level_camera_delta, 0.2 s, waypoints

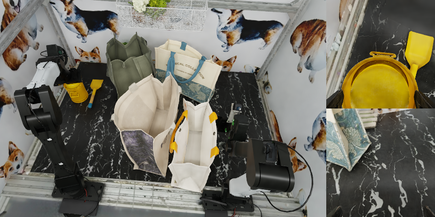R 321 815 512, 6 47 88, 99 11 -12, 94. L -446 754 684, -11 88 47, 98 0 22, 82. Camera 884, 2 82 57, 100 -2 0

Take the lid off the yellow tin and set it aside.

R500500500 L500500500501500500495
